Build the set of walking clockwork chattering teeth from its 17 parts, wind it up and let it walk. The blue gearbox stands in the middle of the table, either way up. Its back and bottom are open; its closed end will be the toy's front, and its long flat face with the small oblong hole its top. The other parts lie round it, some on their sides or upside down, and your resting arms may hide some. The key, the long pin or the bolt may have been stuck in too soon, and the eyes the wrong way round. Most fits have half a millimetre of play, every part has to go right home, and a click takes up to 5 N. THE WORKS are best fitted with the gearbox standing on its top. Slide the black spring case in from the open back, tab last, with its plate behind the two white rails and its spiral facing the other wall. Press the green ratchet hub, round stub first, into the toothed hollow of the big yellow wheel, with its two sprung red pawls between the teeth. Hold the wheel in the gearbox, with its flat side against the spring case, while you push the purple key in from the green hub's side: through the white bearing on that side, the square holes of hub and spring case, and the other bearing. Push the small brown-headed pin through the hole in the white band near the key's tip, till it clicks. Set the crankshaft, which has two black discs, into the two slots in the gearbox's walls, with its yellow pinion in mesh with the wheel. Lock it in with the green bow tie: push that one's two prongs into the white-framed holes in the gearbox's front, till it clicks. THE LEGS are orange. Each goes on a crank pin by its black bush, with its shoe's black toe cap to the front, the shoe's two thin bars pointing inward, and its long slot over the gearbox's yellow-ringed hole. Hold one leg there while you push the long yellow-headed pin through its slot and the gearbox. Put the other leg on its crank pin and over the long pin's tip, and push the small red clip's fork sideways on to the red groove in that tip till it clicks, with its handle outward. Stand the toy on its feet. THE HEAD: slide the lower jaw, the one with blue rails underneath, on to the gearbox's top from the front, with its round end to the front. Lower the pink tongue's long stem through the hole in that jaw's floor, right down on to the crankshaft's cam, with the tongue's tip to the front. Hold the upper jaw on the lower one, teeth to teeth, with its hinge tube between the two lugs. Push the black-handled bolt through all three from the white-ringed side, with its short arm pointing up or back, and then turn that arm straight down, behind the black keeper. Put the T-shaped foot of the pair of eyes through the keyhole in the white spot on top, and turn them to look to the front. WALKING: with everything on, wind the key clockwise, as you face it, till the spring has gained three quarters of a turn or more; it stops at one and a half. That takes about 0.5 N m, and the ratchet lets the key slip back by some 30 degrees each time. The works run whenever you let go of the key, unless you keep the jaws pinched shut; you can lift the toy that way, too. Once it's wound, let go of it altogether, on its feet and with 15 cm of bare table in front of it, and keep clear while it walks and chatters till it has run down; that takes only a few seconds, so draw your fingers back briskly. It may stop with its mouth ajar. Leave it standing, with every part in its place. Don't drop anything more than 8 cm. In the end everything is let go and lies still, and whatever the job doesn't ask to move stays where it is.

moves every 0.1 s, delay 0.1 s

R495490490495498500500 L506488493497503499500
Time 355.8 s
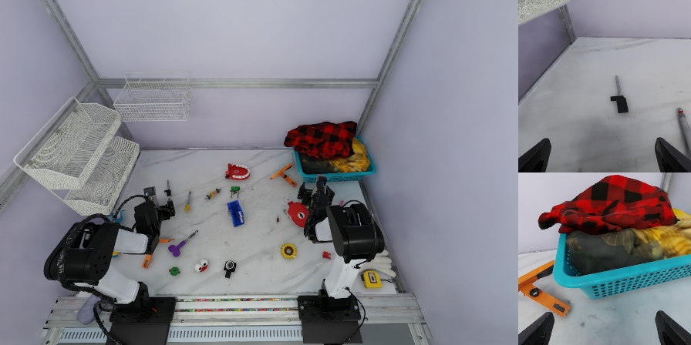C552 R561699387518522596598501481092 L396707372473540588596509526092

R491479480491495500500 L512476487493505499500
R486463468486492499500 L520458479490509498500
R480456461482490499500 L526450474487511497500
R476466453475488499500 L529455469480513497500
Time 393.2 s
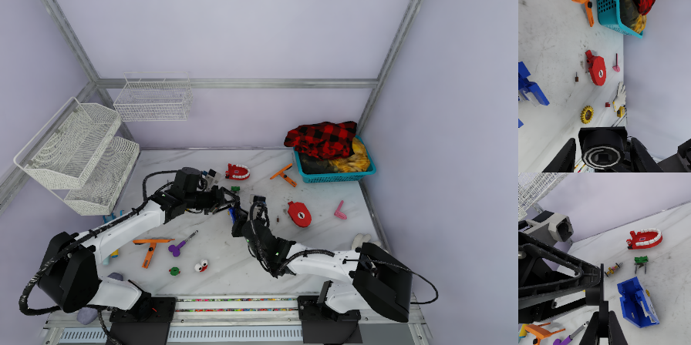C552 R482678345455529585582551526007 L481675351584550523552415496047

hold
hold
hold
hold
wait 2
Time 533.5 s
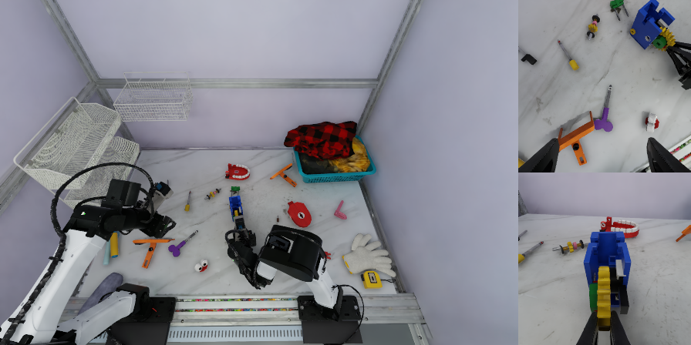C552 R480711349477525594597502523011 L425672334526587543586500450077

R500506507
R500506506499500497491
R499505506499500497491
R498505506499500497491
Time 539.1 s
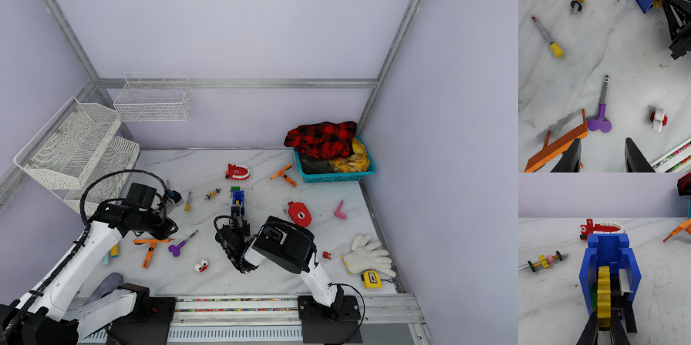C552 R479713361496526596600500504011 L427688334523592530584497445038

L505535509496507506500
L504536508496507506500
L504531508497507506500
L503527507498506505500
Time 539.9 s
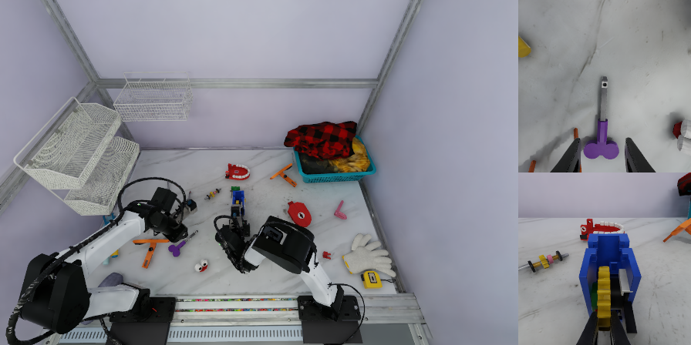C552 R479713361496526596600500504011 L430707337518597519578498437038

L500513500498503503500
L500513499498503503500
L500511499498503503500
L500510499498503503500
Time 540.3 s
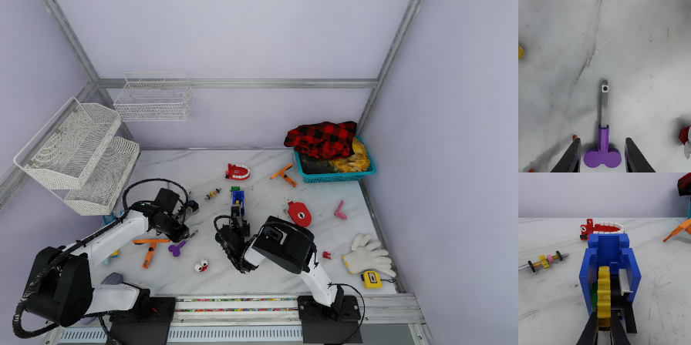C552 R479713361496526596600500504011 L430710338517597518577498436038

L500511499497503503500
L499509498497503503500
L499507497498503503500
L498503497499502502500
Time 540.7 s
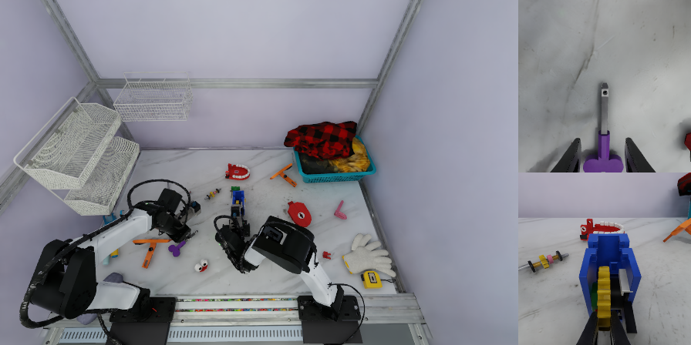C552 R479713361496526596600500504011 L431713338516597516576498435038

L498502497
L498502496
L498502496
L498501497
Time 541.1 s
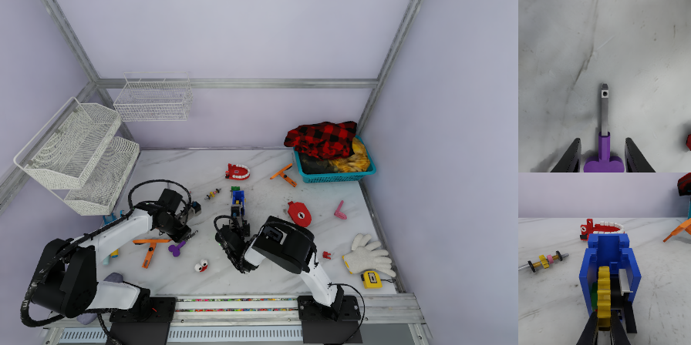C552 R479713361496526596600500504011 L431713338516597516575499434038

L499501497
L499501497
L499501497
L499501497
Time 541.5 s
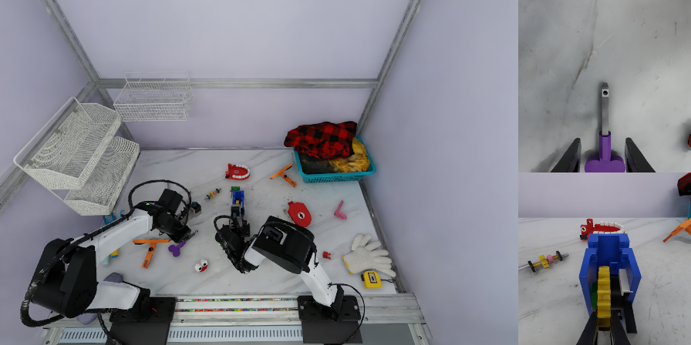C552 R479713361496526596600500504011 L430713338515598516575499434038

L499501498
hold
hold
hold
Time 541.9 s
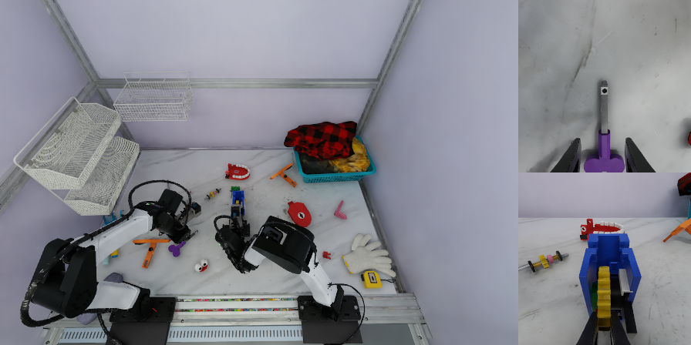C552 R479713361496526596600500504011 L430714337515598515575499434038

hold
L502508501
L504515502500501500500
L504515502
L505514506
L505510510504500499500
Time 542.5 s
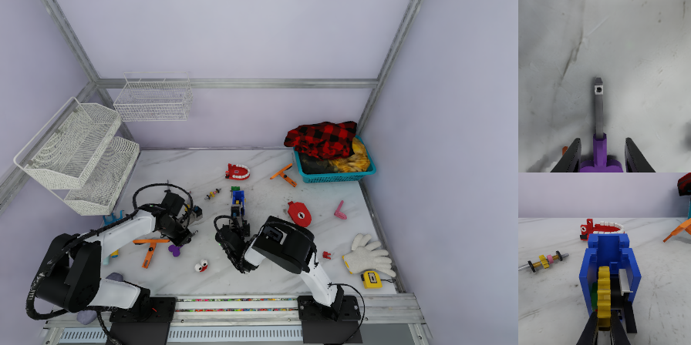C552 R479713361496526596600500504011 L430718336514598512574498433038

L505510510504500499500
L504509509503500499500
L504508509503500499500
L504508509503500499500
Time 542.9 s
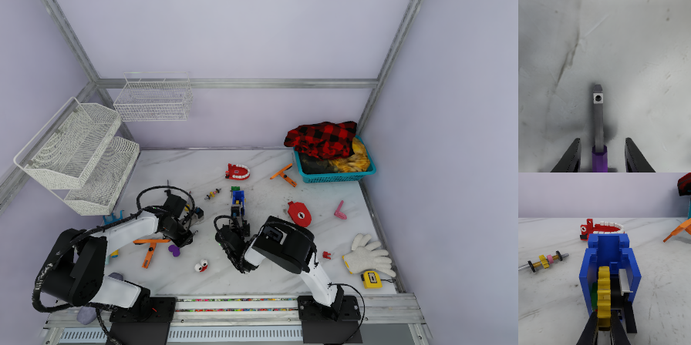C552 R479713361496526596600500504011 L431721336514598512574498433038

L504508508503500499500
L504507507
L504503507
L503501507
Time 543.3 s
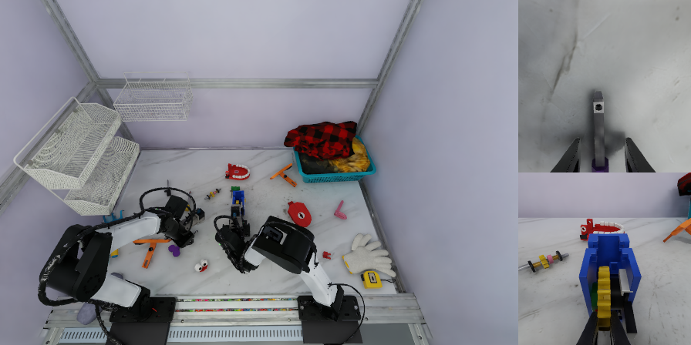C552 R479713361496526596600500504011 L431724337514598512574498432038

L503500506
L502500505
L502500505
L502500504
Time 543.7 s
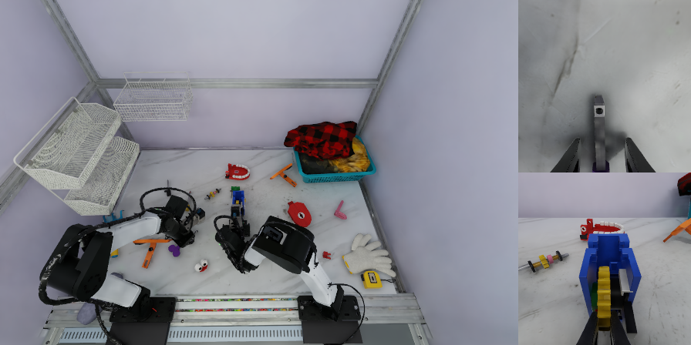C552 R479713361496526596600500504011 L432724338514598514574499432038

L502500504
L501499503
L501500502
hold
